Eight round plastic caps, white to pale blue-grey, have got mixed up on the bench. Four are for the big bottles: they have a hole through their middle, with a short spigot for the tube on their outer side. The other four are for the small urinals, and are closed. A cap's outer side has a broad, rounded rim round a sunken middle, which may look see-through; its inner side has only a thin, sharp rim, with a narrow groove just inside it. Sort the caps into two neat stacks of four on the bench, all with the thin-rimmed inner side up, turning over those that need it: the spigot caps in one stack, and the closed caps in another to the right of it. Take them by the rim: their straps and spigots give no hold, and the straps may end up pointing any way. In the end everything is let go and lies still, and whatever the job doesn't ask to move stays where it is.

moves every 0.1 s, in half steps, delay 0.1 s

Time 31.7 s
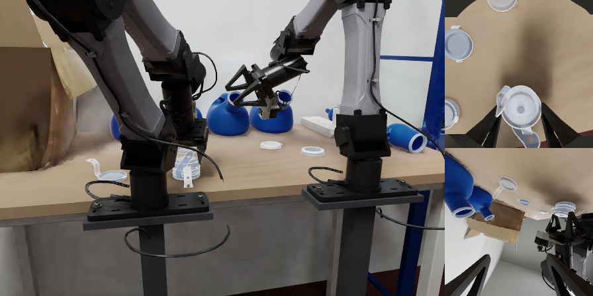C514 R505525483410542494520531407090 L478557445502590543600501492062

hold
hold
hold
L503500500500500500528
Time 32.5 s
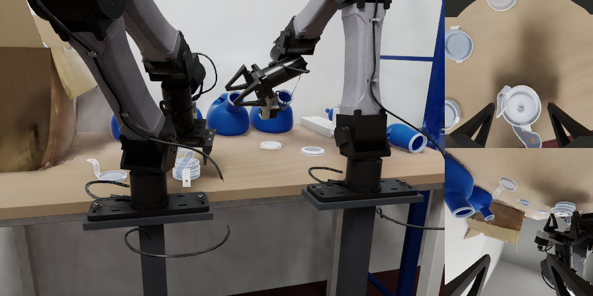C514 R505525483410542494520531407090 L477558445502590543600502491089

hold
L500478503
L500458506
L499428513
L499400521
L475422534
L453458538
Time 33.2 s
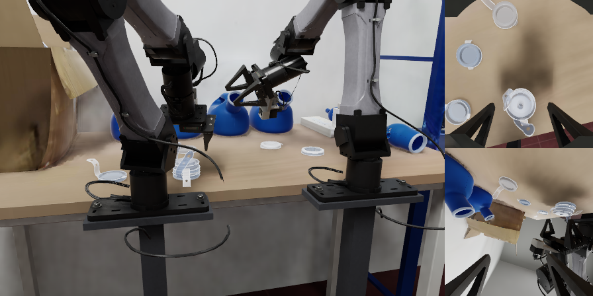C514 R505525483410542494520531407090 L478548449503589546600501492089

L447494529490504502500
L453506535492510500500
L456502549499512499500
L462490560507512498500
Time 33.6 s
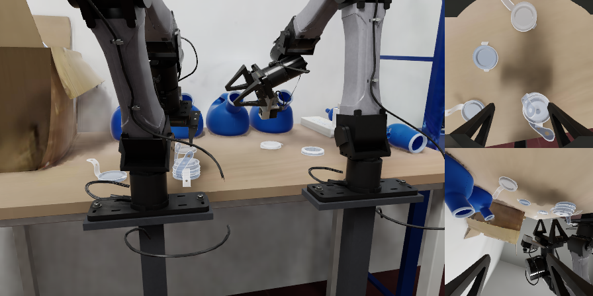C514 R505525483410542494520531407090 L468549452500592538600502496089

L459486574513512498500
L455490582513512498500
L455490576513512498500
L452494579514512500500
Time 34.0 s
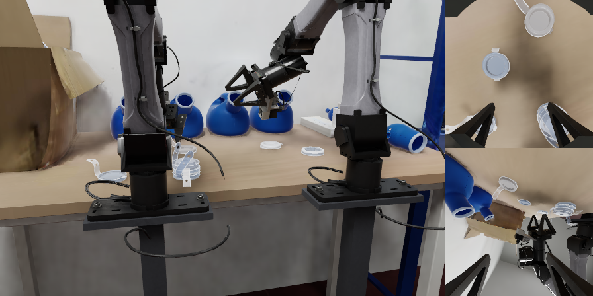C514 R505525483410542494520531407090 L459552459501593537600501496089

L455494576514512500500
L458494573514510500500
L466496567511508500500
L473496560511508500500
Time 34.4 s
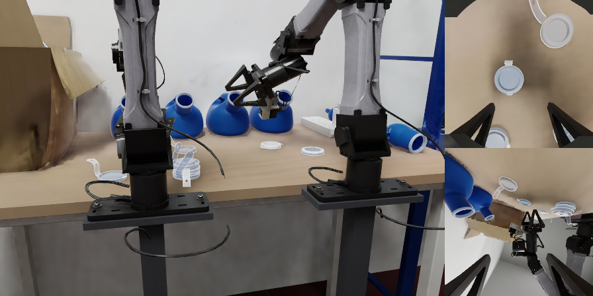C514 R505525483410542494520531407090 L452556467502593538600500494089

L477496553511508500500
L481496546511506500500
L485492538510504498500
L489492537508504500500
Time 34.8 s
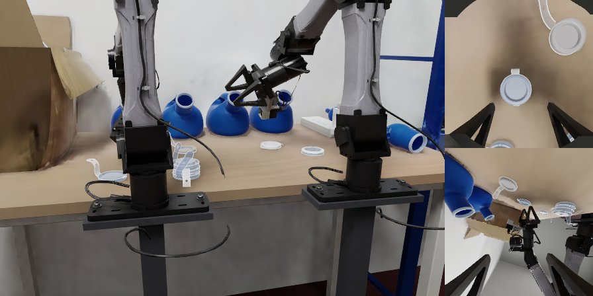C514 R505525483410542494520531407090 L449559471503592539600500493089

L492494534508504500500
L494496533508504500500
L495498531508504500500
L495500528507504498500
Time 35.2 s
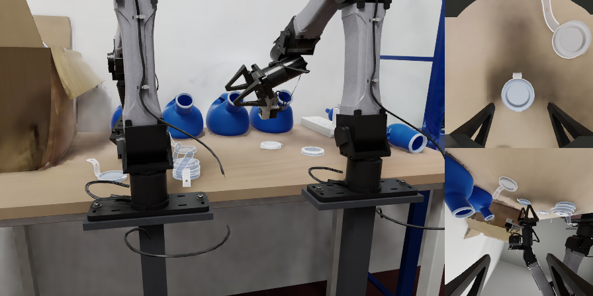C514 R505525483410542494520531407090 L448560473503592540600501492089

L495498526507502498500
L496494521506502497500
L498490520504502498500
L498490517
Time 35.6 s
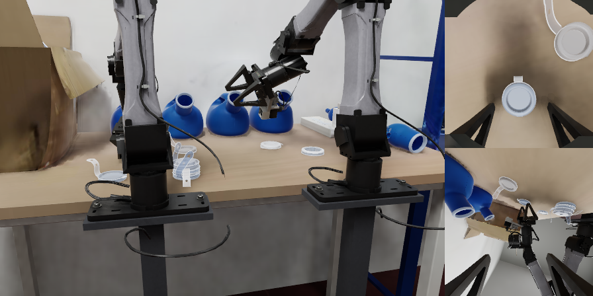C514 R505525483410542494520531407090 L448561474503591541600501492089

L498490517
L498490517
L499490516
L499492510
